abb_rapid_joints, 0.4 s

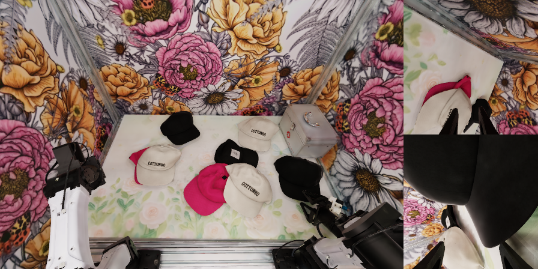R joints -63 81 13 -6 -64 22, 211 -383 45, 85 31 -42, -42 -7 -90, 66. L joints 28 61 55 -44 0 -90, 262 441 210, 57 29 -77, 68 35 64, 26. Camera -61 58 795, 64 -1 -76, -1 -100 0
T_ROB_R: MoveAbsJ [-62.8,80.8,13.1,-6.2,-64.1,22.3], vmax, fine, tool0;
T_ROB_R: g_MoveTo 65.6;
T_ROB_L: MoveAbsJ [28.4,60.8,55.0,-44.4,0.5,-89.7], vmax, fine, tool0;
T_ROB_L: g_MoveTo 26.3;

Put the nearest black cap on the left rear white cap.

T_ROB_R: MoveAbsJ [-58.1,80.9,11.5,5.2,-61.7,31.2], vmax, fine, tool0;
T_ROB_R: g_MoveTo 66.2;
T_ROB_L: g_MoveTo 26.5;
